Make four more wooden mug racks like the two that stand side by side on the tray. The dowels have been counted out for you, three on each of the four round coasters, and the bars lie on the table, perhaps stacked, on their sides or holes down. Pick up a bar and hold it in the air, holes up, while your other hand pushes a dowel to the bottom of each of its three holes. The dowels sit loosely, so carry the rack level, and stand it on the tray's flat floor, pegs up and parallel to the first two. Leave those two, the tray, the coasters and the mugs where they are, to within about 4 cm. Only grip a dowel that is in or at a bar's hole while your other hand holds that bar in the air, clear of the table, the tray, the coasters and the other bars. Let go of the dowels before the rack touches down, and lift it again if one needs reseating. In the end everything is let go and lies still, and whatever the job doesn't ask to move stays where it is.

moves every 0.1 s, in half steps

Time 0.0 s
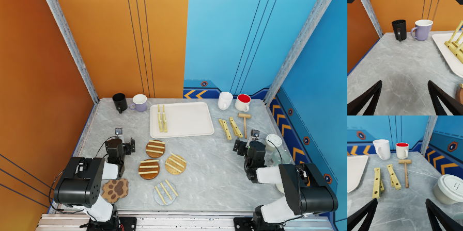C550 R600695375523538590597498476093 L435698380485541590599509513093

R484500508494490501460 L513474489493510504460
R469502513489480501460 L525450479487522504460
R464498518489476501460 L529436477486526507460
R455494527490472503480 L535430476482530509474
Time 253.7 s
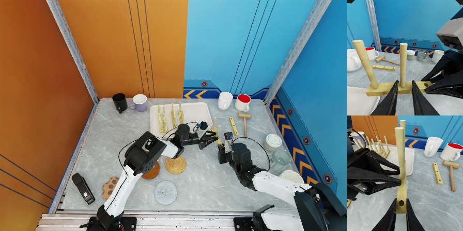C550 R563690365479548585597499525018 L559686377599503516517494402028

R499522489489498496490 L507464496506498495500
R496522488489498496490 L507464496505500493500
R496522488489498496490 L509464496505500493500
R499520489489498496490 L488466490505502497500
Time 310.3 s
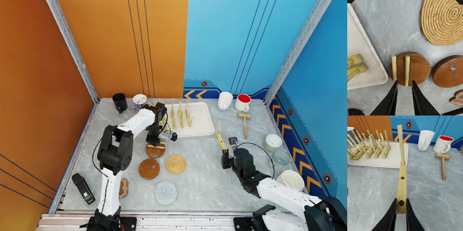C550 R568692359486551585599499517018 L480703375500600500486500401028

L493532495
L496526497
L496526496
L492528493
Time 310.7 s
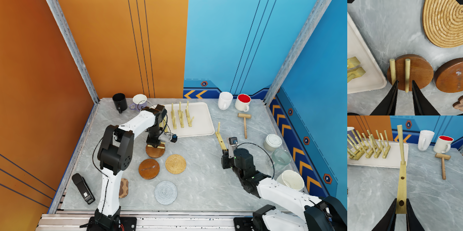C550 R568692359486551585599499517018 L480707375501600500485500401028

L491530491
L491530491
L492522493
L493516495
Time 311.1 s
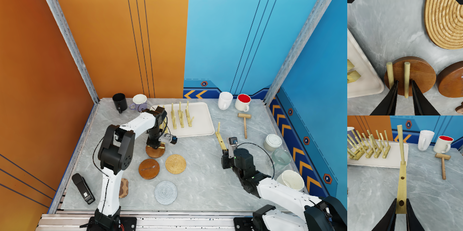C550 R568692359486551585599499517018 L480710375501600500485500401028

L493510495
L492510493
L491510491
L491510491
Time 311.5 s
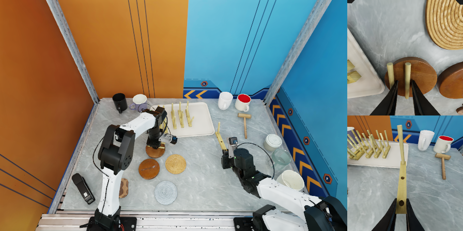C550 R568692359486551585599499517018 L480710375501600500485501401028

L491508491
L492506493
L492506493
L492506493
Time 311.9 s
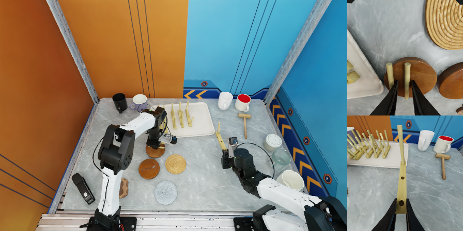C550 R568692359486551585599499517018 L480710375502600500485500401028

L492506493
L492506493
L492506493498500501472
L492506493498500501472
L494506496499500503489
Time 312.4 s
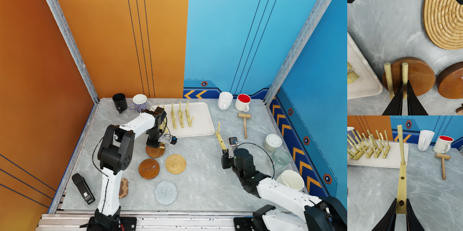C550 R568692359486551585599499517018 L480710374502600500485500401008

L494506496499498503494
L494506496499498503494
L494506496499498503494
L494506496
L494506496
L507476496494494487494
L521448496490490471494
L546430497487486457494
L570416501488484450494
